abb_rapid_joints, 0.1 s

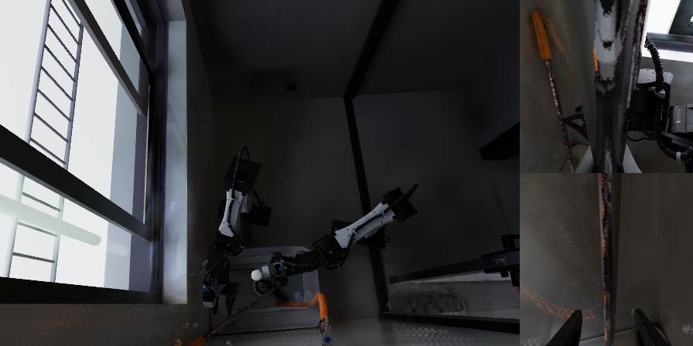R joints -7 73 25 32 -19 13, 378 -222 807, 94 21 -27, 12 -94 -31, 47. L joints -48 76 55 9 18 -1, 252 -130 940, 39 -90 -20, -91 -41 8, 16. Camera 333 -103 2117, -33 -6 -94, -19 98 0
T_ROB_R: MoveAbsJ [-6.8,73.0,24.9,31.6,-18.8,13.1], vmax, fine, tool0;
T_ROB_R: g_MoveTo 46.9;
T_ROB_L: MoveAbsJ [-48.5,76.1,55.3,9.0,17.6,-0.8], vmax, fine, tool0;
T_ROB_L: g_MoveTo 16.2;

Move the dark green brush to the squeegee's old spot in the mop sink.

T_ROB_R: MoveAbsJ [-5.2,80.5,28.1,36.6,-17.3,13.4], vmax, fine, tool0;
T_ROB_R: g_MoveTo 47.0;
T_ROB_L: MoveAbsJ [-48.5,76.3,56.3,6.7,17.5,-0.6], vmax, fine, tool0;
T_ROB_L: g_MoveTo 0.0;
